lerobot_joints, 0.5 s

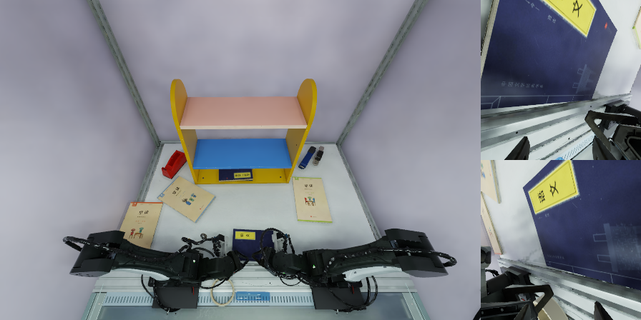R joints 88 67 18 6 16 104, 55 -13 68, 29 69 -66, -25 -61 -75, 49. L joints -91 53 11 -2 -17 -106, 44 54 60, 28 -68 -68, 26 -63 73, 49. Camera -126 65 894, 64 -1 -77, 0 -100 1
{"right_j1.pos": 88.4, "right_j2.pos": 67.1, "right_j3.pos": 17.6, "right_j4.pos": 6.2, "right_j5.pos": 15.8, "right_j6.pos": 104.1, "right_grip.pos": 54, "left_j1.pos": -90.7, "left_j2.pos": 52.9, "left_j3.pos": 10.9, "left_j4.pos": -2.3, "left_j5.pos": -16.6, "left_j6.pos": -106.4, "left_grip.pos": 54}

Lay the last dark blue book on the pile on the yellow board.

{"right_j1.pos": 91.9, "right_j2.pos": 66.2, "right_j3.pos": 16.3, "right_j4.pos": 4.2, "right_j5.pos": 16.9, "right_j6.pos": 107.0, "right_grip.pos": 55, "left_j1.pos": -90.7, "left_j2.pos": 52.9, "left_j3.pos": 10.9, "left_j4.pos": -2.3, "left_j5.pos": -16.6, "left_j6.pos": -106.4, "left_grip.pos": 54}
